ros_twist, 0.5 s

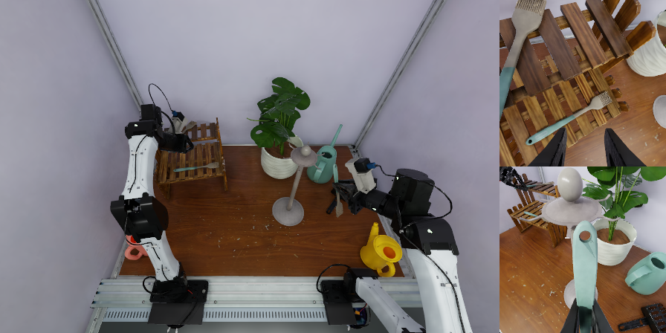R 233 -212 363, 72 57 -40, 62 -79 -1, 12. L 463 304 295, 53 -35 -77, -32 -93 21, 38. Camera -116 52 883, 63 0 -78, 0 -100 0

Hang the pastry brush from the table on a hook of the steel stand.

right_twist: {linear: {x: 0.000, y: 0.000, z: 0.000}, angular: {x: 0.00, y: 0.00, z: 0.00}}
right_gripper: {position: 0.000}
left_twist: {linear: {x: 0.053, y: 0.064, z: 0.008}, angular: {x: 0.11, y: -0.22, z: -0.08}}
left_gripper: {position: 0.038}
